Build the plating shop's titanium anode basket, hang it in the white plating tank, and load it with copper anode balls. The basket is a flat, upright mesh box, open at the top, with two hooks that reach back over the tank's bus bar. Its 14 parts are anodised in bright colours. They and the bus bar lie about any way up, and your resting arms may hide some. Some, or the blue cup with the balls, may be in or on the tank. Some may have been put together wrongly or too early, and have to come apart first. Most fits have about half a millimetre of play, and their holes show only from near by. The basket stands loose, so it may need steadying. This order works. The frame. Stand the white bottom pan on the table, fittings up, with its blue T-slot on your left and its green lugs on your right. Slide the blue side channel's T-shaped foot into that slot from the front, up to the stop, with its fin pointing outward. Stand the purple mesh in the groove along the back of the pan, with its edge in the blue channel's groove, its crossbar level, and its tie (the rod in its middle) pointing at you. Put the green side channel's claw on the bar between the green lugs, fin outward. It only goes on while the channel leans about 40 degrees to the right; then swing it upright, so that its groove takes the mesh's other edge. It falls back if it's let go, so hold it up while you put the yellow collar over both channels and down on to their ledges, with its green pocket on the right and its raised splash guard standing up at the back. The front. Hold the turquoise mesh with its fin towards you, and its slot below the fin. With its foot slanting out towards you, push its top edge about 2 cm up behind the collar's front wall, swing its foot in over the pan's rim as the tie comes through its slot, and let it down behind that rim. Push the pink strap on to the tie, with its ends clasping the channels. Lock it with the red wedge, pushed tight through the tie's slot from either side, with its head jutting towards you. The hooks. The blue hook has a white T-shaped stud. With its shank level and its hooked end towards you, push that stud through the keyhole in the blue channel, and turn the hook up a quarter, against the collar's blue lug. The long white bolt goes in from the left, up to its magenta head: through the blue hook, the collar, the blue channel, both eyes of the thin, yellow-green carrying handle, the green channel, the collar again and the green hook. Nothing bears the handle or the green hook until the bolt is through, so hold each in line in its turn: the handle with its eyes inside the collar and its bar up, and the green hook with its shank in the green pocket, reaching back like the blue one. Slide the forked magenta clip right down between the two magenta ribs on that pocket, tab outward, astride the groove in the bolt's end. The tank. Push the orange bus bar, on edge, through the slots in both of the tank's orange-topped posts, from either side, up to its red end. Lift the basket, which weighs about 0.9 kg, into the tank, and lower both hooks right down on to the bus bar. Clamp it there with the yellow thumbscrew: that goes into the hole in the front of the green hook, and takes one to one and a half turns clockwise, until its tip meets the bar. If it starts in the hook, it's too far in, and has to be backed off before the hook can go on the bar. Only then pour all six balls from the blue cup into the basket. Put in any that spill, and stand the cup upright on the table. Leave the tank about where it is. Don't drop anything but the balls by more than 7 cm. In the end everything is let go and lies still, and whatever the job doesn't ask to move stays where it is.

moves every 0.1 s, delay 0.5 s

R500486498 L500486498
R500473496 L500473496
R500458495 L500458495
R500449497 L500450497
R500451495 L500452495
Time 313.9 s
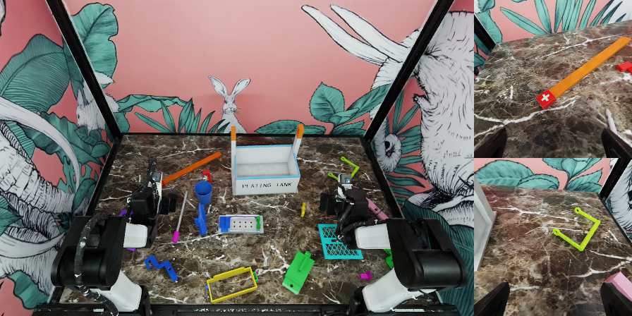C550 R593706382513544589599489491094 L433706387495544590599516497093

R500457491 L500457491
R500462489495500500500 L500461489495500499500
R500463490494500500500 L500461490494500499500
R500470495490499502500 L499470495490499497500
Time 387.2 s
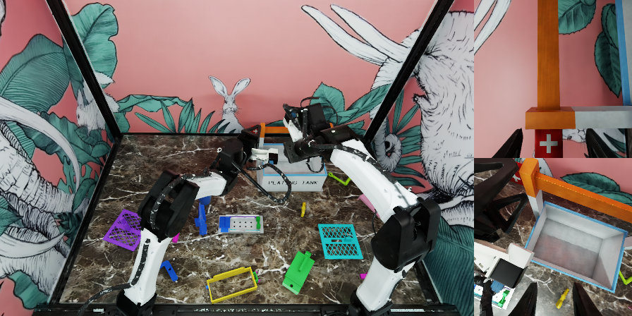C550 R547664396483579558594496534035 L522672426552500586500600500061

R530516509505509503500 L498502502
R525512508504507502500 L499502502
R526510510504508503500 L496502499
R526510511505508503500 L494502495
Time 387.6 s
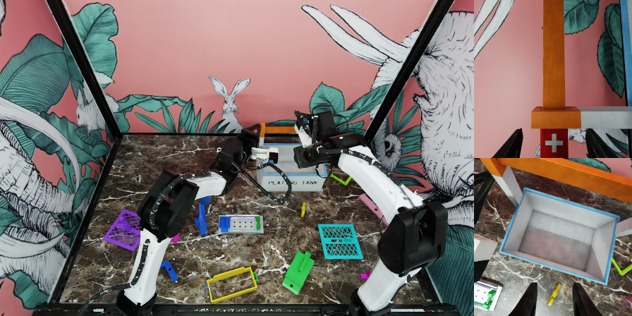C550 R556672396487581557596496527035 L522671425552499586500600501061

R531517511504510503500 L492501492
R526514508503509502500 L492502492
R525513510504509503500 L490504491
R527516511504509503500 L488508489497499502500
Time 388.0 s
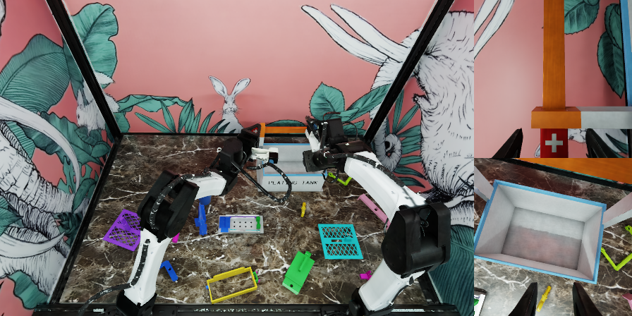C550 R565678397491581558598496520035 L522671425552499586501600501061

R532523510503510502500 L486511487495499502500
R527520509502509502500 L488511490496499502500
R514514508501505502500 L481511487492499502500
R503509506 L474515482488499502500
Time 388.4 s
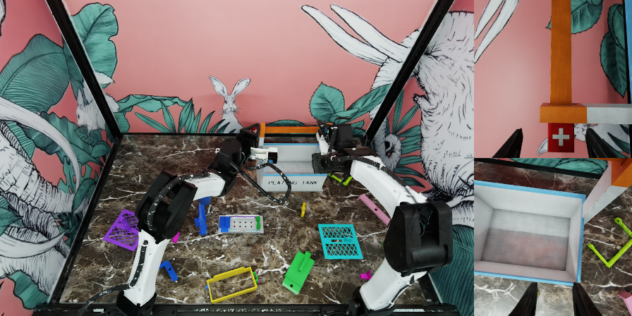C550 R575684399496580560599497511035 L521669424552497586502600502061

R499508504 L466519477482499502495
R498508503 L463520476478499502495
R499508502 L459526476474499502493
R499508502 L458534474471499503495
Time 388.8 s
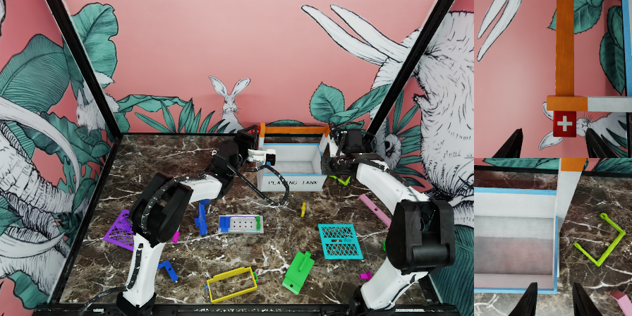C550 R584688400501578562600498501035 L519668420552498586503600501061

R499507501 L468539479474500504500
R499506500 L468544477472500505500
R499503500 L467547474470501505500
L470545477473500505500
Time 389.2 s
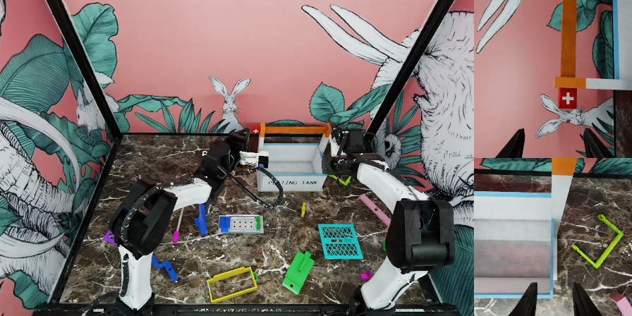C550 R585688401501578563600498500035 L511664413551506586505599491056

L468541474473500504493
L467542470471500504493
L473543474475501504500
L469542472473500504500
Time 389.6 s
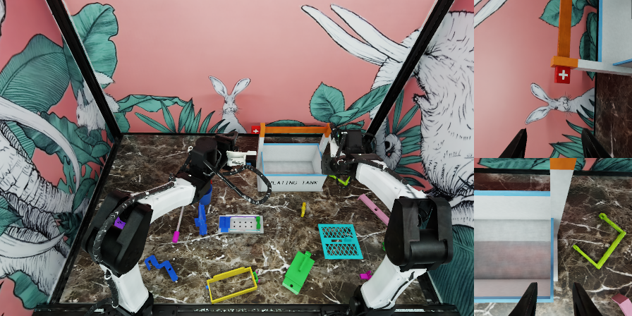C550 R585690402501578563600499500035 L501664407551519584507596474053

L467544468471501504500
L473542472474501504500
L470538470474501503494
L470538466472502503494
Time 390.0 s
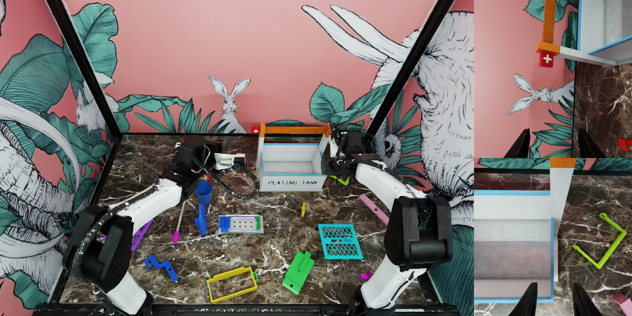C550 R585690402501578563600499499035 L493666401551533579507590457046

L465537462469502503500
L461533460468501502500
L463528458468502501500
L465528455468503501500
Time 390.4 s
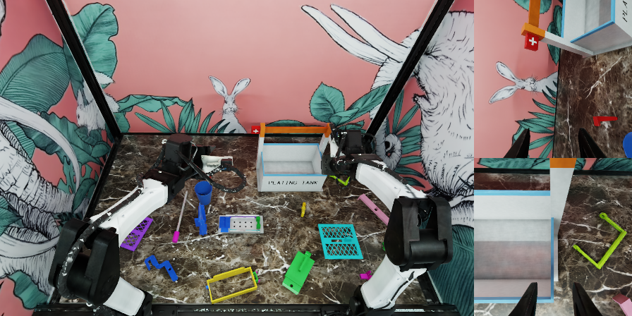C550 R585690402501578563600499499035 L484669395550546573507582443045

L466529453468504501500
L466530451467505501500
L467529449466505500500
L467528448466505499500
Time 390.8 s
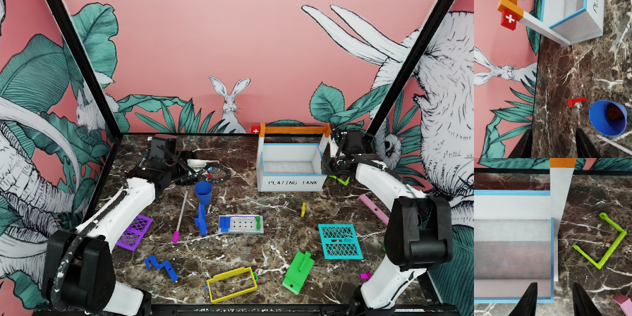C550 R585690402501578563600499499035 L473673388549561563509568427041

L480529456471505498500
L482530455470505497500
L483527456471505497500
L482523458472505496500
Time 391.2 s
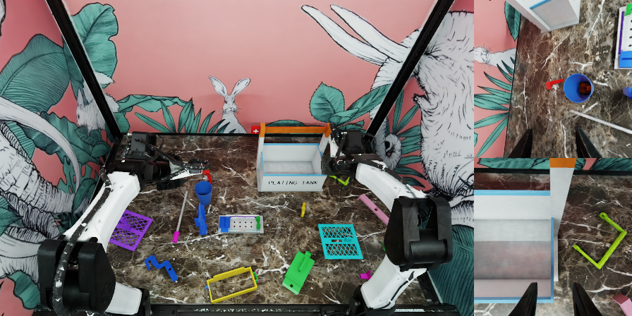C550 R585690402501578563600499499035 L461675380547573550511551415041

L483521460474504496500
L489519461475505495500
L493517464477504495500
L495515467479504494500
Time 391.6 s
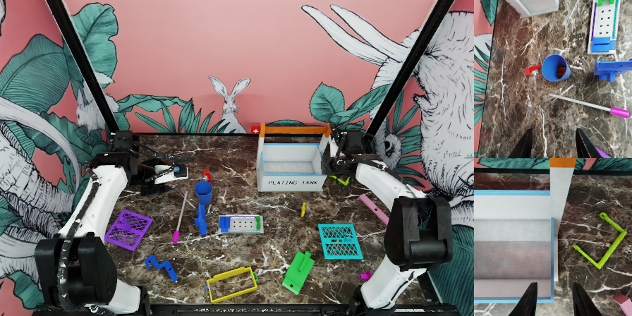C550 R585690402501578563600499499035 L452677372547581536511535407041

L497514469481503494500
L497514471482503494500
L498513472482503494500
L498512473482503494500
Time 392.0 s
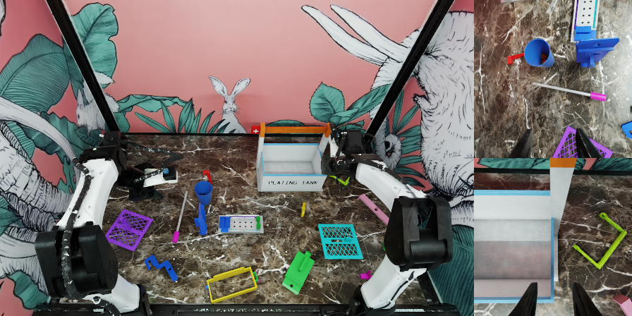C550 R585690402501578563600499499035 L445679367546585524510522403041

L499512474483502494500
L501511475484502494500
L503511477485502495500
L504511478486502495500
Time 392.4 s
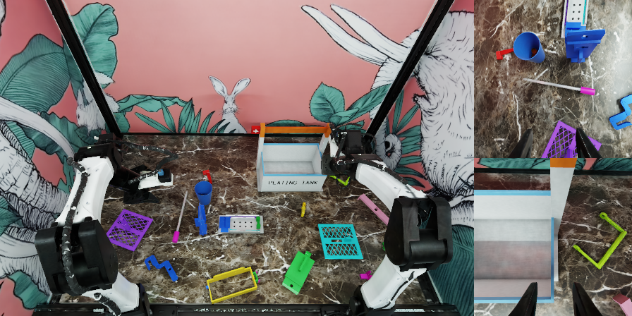C550 R585690402501578563600499499035 L442680364547586519510516402041

L504511479486502495500
L504511479486502495500
L503509481487502495500
L504505483490501496500
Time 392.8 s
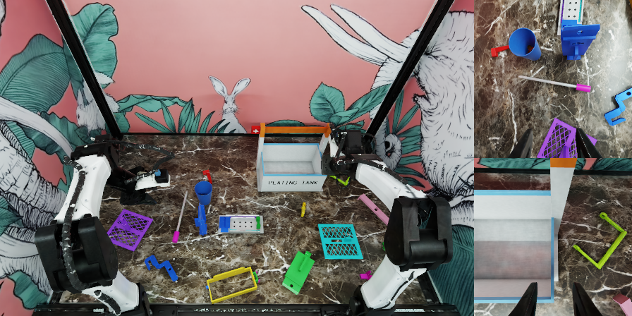C550 R585690402501578563600499499035 L440681362547587516510513401041

L504501487493501497500
L504500490496500497500
L503500494497500498500
L502500497
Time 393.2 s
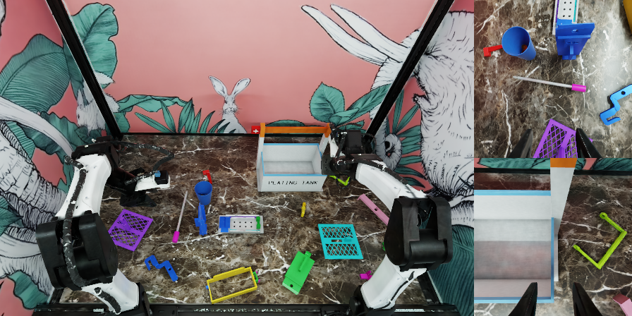C550 R585690402501578563600499499035 L440682361548587511509508401041

L501501498
hold
hold
hold
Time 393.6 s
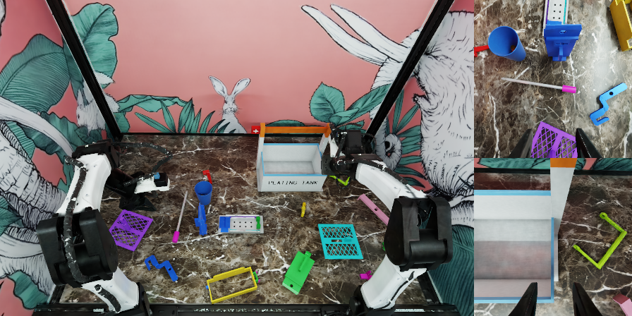C550 R585690402501578563600499499035 L441683358551586505508501400041

R500507505
R500514511
R500518516
R500515518
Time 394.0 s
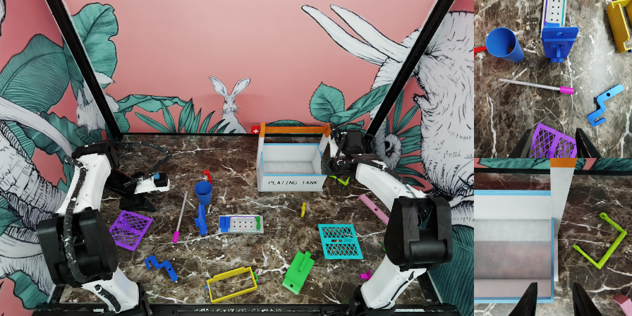C550 R585690402501578563600499499035 L441683357551586504508500400041

R500506518504500500500
R500496516506500500500
R500495515505500500500
R500496514505500500500
R500498515505500500500
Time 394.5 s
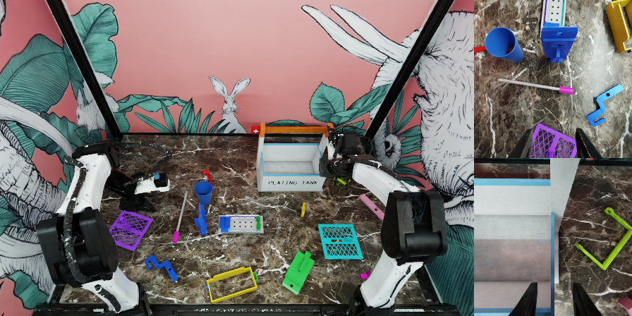C550 R585697403501581559600499499035 L441683357551586504508500400041

R500499514504500500500
R500500514503500500500
R500500512
R500499510502500500492
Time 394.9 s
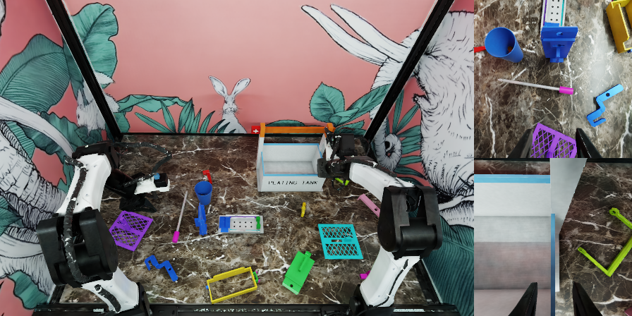C550 R584700405501580560600499499035 L441683357551586504508500400041

R500497507502500500492
R500496506502500500484
R501496505502500500484
R501496505502500500486
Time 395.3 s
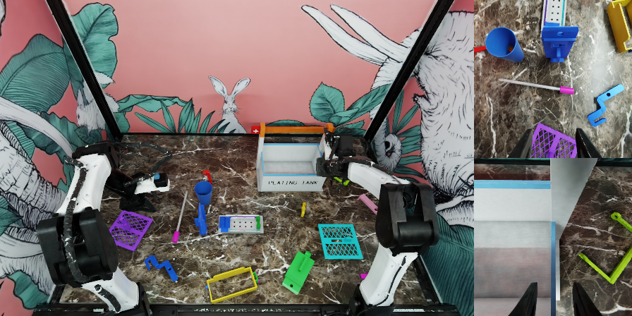C550 R584701408501579561600499499035 L441683357551586504508500400041

R501496505502500500490
R501496504502500500493
R501496504
R501496504
